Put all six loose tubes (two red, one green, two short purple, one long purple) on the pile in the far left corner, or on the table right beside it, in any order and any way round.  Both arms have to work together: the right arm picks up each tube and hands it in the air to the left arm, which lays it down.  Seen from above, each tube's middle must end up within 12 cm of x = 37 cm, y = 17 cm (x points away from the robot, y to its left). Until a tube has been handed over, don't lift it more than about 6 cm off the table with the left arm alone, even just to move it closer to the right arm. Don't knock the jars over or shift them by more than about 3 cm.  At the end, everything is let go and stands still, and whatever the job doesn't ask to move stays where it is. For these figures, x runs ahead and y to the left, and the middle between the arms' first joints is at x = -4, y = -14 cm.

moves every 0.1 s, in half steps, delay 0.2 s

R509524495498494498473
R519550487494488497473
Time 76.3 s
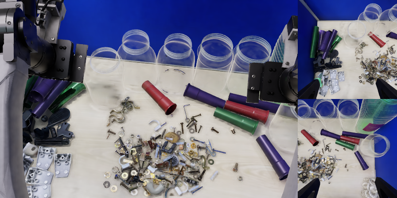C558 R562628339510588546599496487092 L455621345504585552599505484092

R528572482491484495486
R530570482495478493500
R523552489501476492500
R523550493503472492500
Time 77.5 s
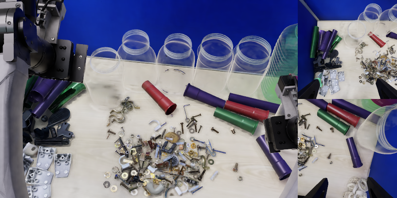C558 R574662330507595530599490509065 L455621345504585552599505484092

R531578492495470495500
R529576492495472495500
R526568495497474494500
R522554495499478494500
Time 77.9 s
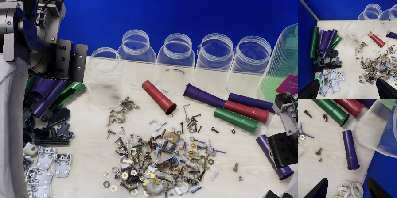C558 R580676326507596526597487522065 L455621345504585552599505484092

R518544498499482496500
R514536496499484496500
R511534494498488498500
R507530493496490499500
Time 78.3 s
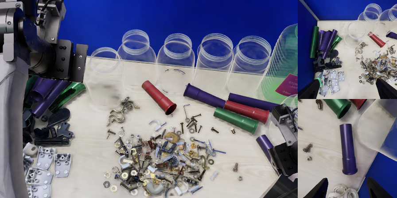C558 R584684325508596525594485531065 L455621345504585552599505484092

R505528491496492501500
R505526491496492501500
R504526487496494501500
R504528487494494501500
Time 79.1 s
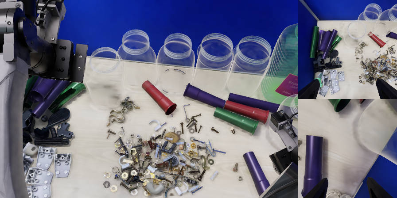C558 R586690325508596525591483537065 L455621345504585552599505484092

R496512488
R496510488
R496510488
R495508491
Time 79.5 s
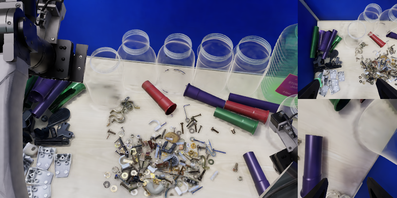C558 R586690325508597525591483538065 L455621345504585552599505484092

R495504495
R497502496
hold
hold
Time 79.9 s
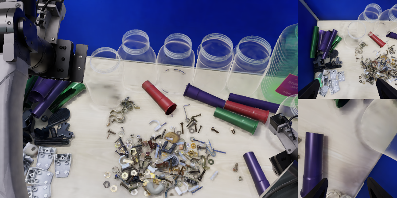C558 R586691324507597524591484538065 L455621345504585552599505484092

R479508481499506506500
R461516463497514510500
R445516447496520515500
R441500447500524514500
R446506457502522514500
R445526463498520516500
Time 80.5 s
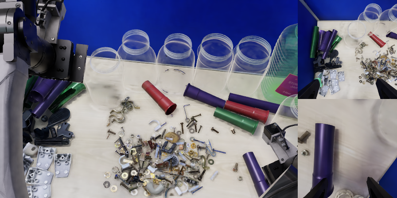C558 R581696318504598520593490535065 L455621345504585552599505484092

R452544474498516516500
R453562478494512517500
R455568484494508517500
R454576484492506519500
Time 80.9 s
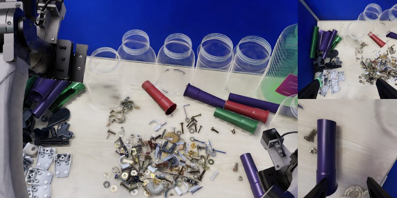C558 R578695315506597523596488527065 L455621345504585552599505484092

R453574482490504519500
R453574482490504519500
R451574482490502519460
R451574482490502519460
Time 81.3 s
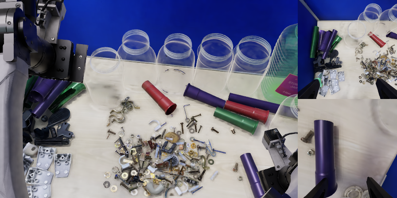C558 R579695315507597524596487524064 L455621345504585552599505484092

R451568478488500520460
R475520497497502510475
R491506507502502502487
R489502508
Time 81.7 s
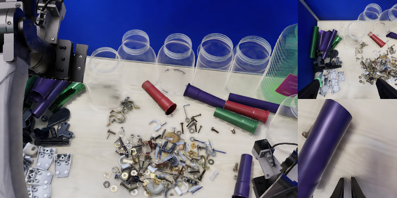C558 R573705311499598518597497524013 L455621345504585552599505484092

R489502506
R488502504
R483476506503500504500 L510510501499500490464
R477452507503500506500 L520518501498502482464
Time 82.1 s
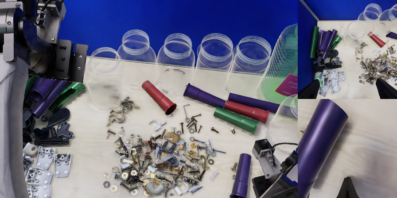C558 R573705312499598518597497524000 L455621345504585552599505484092

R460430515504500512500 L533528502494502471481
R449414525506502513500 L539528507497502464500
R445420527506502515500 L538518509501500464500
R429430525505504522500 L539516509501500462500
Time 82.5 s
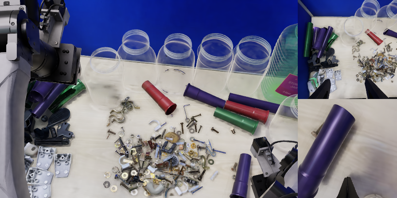C558 R571702311498598517597498525000 L456624344508587549599500483057

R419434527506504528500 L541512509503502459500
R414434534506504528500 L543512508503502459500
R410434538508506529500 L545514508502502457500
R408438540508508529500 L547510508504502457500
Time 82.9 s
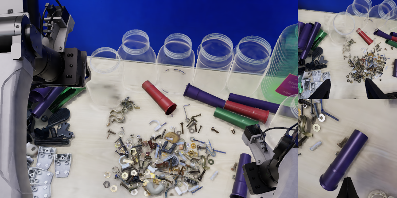C558 R562693316491598518596504527000 L461631345523587544597482483057

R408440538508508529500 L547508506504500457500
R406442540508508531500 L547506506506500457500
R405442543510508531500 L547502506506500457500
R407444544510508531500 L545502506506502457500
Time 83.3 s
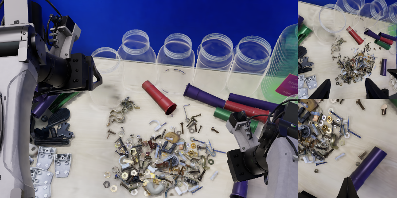C558 R550687321481596519595514528000 L466637346538583541592465484057

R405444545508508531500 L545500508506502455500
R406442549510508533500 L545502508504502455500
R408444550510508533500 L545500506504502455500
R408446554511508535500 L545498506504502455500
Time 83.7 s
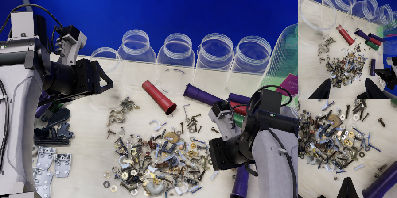C558 R538683325471594520593522528000 L470642346550577539586452485057

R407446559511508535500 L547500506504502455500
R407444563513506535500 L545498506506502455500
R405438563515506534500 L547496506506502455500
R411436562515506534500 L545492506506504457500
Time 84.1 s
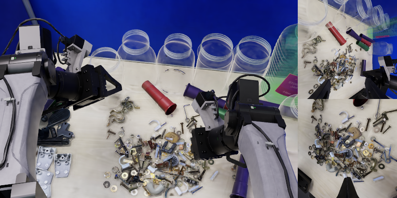C558 R524679330459589520590535527000 L476649347564567537575435488057

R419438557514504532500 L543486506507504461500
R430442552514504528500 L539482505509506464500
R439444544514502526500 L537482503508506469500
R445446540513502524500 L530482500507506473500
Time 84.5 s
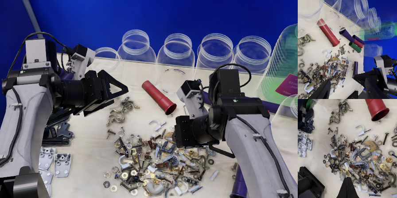C558 R514676335451585522586543527000 L479653348572558537565425491057

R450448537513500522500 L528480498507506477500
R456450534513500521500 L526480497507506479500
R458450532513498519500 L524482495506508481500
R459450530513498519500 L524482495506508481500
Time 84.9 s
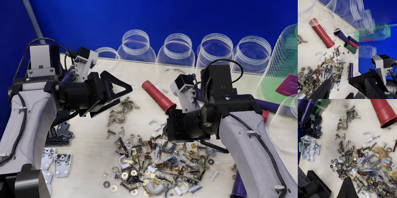C558 R508673338446581523584548525000 L482655349577551538558419491057

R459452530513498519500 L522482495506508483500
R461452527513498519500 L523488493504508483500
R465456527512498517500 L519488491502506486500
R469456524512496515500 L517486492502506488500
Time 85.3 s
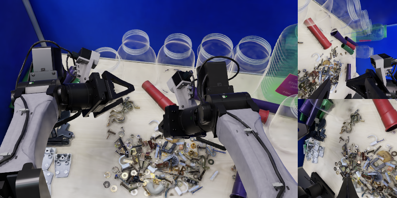C558 R505672340444579524582551525000 L483655349580546538553416490057

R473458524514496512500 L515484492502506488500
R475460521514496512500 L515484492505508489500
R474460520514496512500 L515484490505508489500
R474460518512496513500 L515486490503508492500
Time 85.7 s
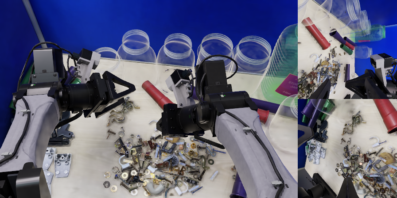C558 R504671341443578525582552524000 L484655350581545538552415491057

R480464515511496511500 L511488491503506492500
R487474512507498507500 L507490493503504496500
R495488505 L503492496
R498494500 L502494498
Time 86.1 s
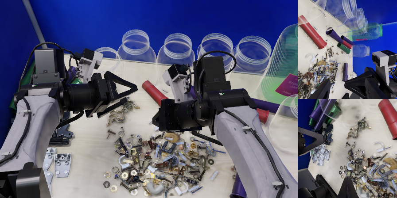C558 R501668342439575526579555527000 L485654349583542536549413489057

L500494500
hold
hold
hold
